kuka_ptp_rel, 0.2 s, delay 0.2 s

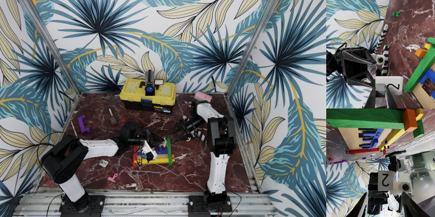R joints 6 120 90 -92 -57 61, 294 -132 142, -38 81 -45, -93 -35 14, 47. L joints -40 101 46 33 41 92, 268 -67 144, 10 -95 -29, -27 25 -93, 13. Camera -109 -63 898, 62 -1 -79, 0 -100 2

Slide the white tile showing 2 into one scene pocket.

R: PTP_REL {A1 -1.30, A2 -3.04, A3 -1.07, A4 1.35, A5 2.46, A6 -4.83}
R: GRIP(47.9)
L: PTP_REL {A1 -0.11, A2 0.56, A3 4.00, A4 -8.04, A5 -2.51, A6 -3.87}
L: GRIP(0.4)
